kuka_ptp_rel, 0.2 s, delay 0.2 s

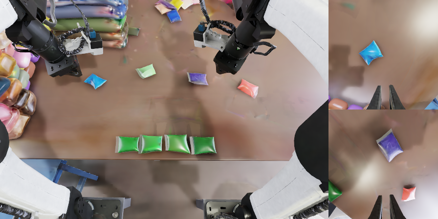R joints 5 108 95 -69 -5 -51, 387 -163 142, 13 10 -99, 83 -55 6, 11. L joints 10 106 92 -70 9 75, 371 257 141, 13 -13 -98, -90 -42 -7, 12. Camera 55 1 565, 42 0 -91, 2 -100 0

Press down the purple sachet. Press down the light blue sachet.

R: PTP_REL {A1 1.34, A2 5.00, A3 4.17, A4 -0.65, A5 0.78, A6 -4.72}
R: GRIP(11.0)
L: PTP_REL {A1 -0.87, A2 4.21, A3 2.65, A4 0.14, A5 -1.47, A6 5.98}
L: GRIP(10.8)
